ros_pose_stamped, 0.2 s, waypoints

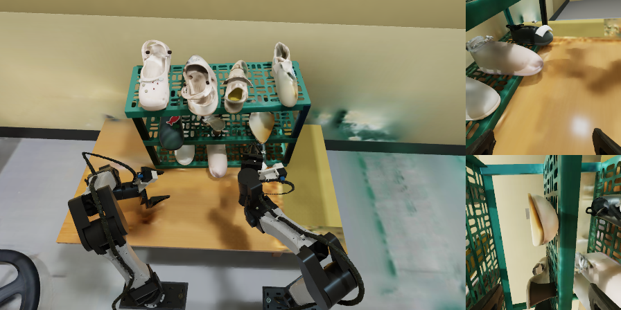R 417 -71 247, 99 -7 -12, -12 1 -99, 81. L 345 241 127, 39 -85 -34, -92 -36 -16, 93. Camera -89 -14 998, 55 1 -83, 4 -100 2
right_pose: {position: {x: 0.4174, y: -0.0715, z: 0.2471}, orientation: {x: -0.511, y: 0.548, z: -0.485, w: 0.451}}
right_gripper: {position: 0.0808}
left_pose: {position: {x: 0.3446, y: 0.2409, z: 0.1273}, orientation: {x: 0.651, y: -0.497, z: 0.507, w: 0.268}}
left_gripper: {position: 0.0930}

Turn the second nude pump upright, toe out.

right_pose: {position: {x: 0.4184, y: -0.0974, z: 0.2584}, orientation: {x: -0.528, y: 0.540, z: -0.476, w: 0.451}}
right_gripper: {position: 0.0795}
left_pose: {position: {x: 0.3447, y: 0.2409, z: 0.1273}, orientation: {x: 0.651, y: -0.498, z: 0.506, w: 0.269}}
left_gripper: {position: 0.0931}
